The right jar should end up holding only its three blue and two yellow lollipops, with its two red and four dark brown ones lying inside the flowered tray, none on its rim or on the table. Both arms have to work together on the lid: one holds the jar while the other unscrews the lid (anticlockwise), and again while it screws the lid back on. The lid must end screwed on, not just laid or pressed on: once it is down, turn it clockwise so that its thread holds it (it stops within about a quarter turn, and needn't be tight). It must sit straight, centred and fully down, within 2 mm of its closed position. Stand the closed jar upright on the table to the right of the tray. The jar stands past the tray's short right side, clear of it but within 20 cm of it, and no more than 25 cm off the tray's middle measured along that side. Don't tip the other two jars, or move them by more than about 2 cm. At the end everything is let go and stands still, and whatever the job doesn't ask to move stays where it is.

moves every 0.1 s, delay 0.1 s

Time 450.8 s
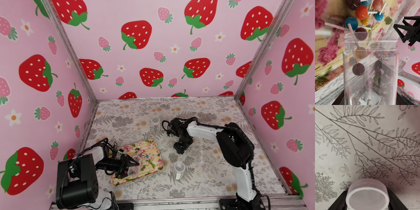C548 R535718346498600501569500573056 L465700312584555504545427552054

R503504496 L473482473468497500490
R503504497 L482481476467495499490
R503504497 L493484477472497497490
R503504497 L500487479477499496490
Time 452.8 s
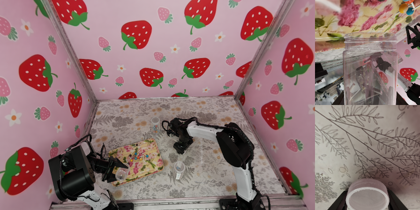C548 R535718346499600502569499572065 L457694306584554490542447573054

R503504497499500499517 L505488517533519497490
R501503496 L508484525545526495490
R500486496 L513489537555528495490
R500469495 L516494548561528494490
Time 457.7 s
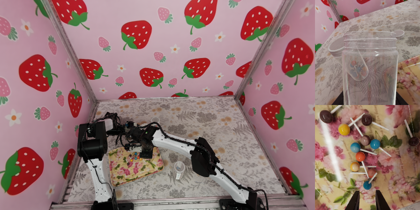C548 R481709336484598508505493600024 L474696368595528516507530405054

R504526501498501495500
R504524501498501496500
R504523501498501496500
R504523501498501496500
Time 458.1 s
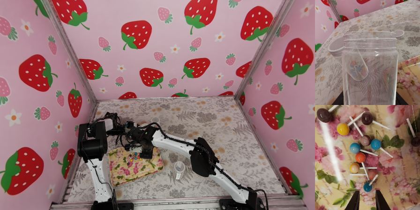C548 R481710336485599507505493600024 L474696368595528516507530405054

R505521500498501496500
R504513501499501497500
R502504501
hold
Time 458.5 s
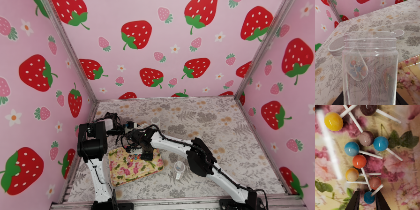C548 R482716336489599505506495600024 L474696368595528516507530405054

R500498501
R500498501
R500498501
R499498501
R499498500
R499498500
R499498500
R499498500
R499498500
R499498500500500500495
R499498500500500501495
R499498500500500501490
R500500499500500500490
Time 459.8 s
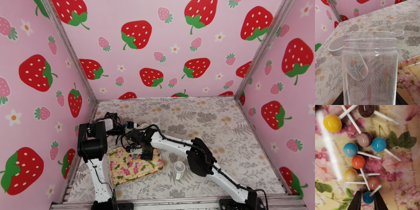C548 R482716336488599506506495600017 L474696368594528516507530405054

R501500499500500500492
R501500500500500500493
R501500499500500500495
R501500499500500500495
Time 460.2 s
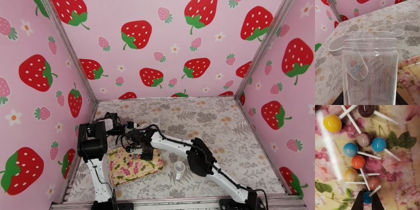C548 R482716336488599506506495600013 L474696368594528516507530405054

R503485499500500500505
R505470498
R509447504504501506500
R512426512508502512500
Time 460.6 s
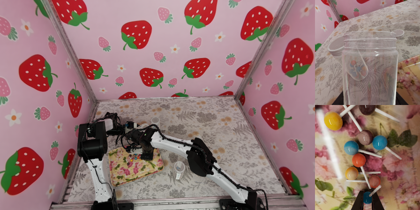C548 R484711335489599506507495600013 L474696368594528516507530405054

R516409522514503519500
R514403532518504525500
R511408537520504527500
R507416539521504527500
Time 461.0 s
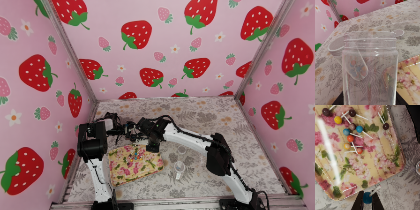C548 R491684343469593520516484597013 L474696368594528516507530405054

R493440546517502521500
R481459552513500516500
R471482551509499510500
R467502546505498506500
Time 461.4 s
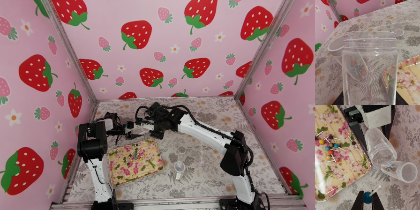C548 R487671359456583534523474594013 L474696368594528516507530405054

R474519527501497502500
R482525512500496500500
R492515502499497500500
R493503501501497502500
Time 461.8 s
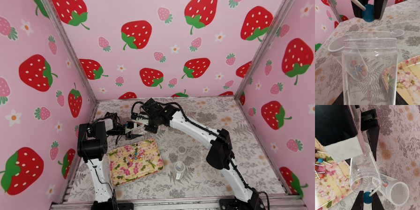C548 R483678363457584533522475594013 L474696368594528516507530405054

R492500502501497502500
R493500502501497502500
R493500502501497502500
R493500502501498502500
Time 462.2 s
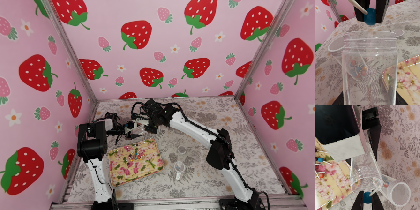C548 R483678363456584532522475594013 L474696368594528516507530405054

R493500502
R495500503
R496499502
R497497501
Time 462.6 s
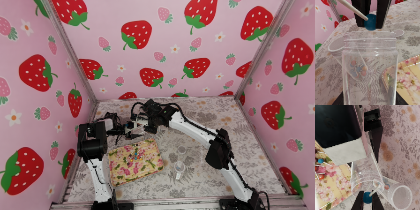C548 R482679363455584532521475595013 L474696368594528516507530405054

R498495501
R499496500
hold
hold
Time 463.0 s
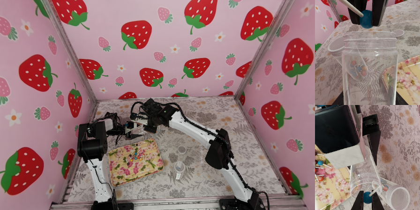C548 R481677364454583533521474594013 L474696368594528516507530405054

hold
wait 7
R501501500500500499514
R501501500500500499511
R501501500500500499507
